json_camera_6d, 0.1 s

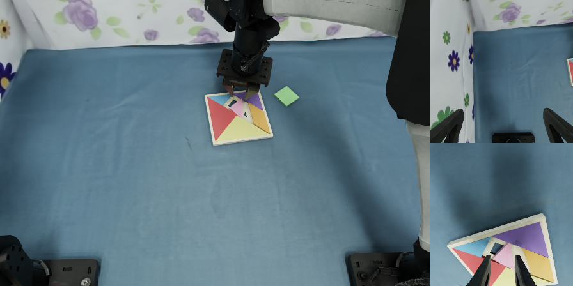R 55 -112 587, -4 44 89, 97 22 -6, 28. L -331 -161 283, -3 2 100, 100 1 3, 94. Camera 497, 3 -47 -88
{"right": {"position": [0.055, -0.112, 0.587], "rotation": [0.220, -0.869, 0.442, 0.975, 0.216, -0.061], "gripper": 0.028}, "left": {"position": [-0.331, -0.161, 0.283], "rotation": [0.014, -1.000, 0.018, 1.000, 0.014, 0.026], "gripper": 0.094}}

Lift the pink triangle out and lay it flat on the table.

{"right": {"position": [0.055, -0.104, 0.592], "rotation": [0.303, -0.841, 0.448, 0.953, 0.284, -0.110], "gripper": 0.027}, "left": {"position": [-0.331, -0.161, 0.283], "rotation": [0.014, -1.000, 0.018, 1.000, 0.015, 0.026], "gripper": 0.094}}
